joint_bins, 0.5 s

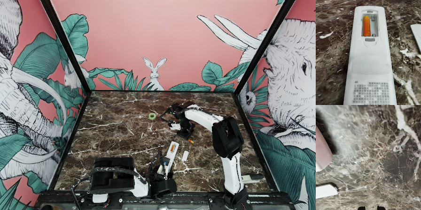R joints 32 123 97 -76 7 -21, 314 -130 60, -12 -21 -97, 81 -59 3, 9. L joints -83 107 29 29 -50 -42, 162 -7 15, 80 -34 -50, -38 -93 2, 48. Camera -128 47 889, 64 0 -77, 1 -100 1

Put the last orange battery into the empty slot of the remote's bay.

138 122 120 140 128 210 12 128 128 128 128 128 128 93
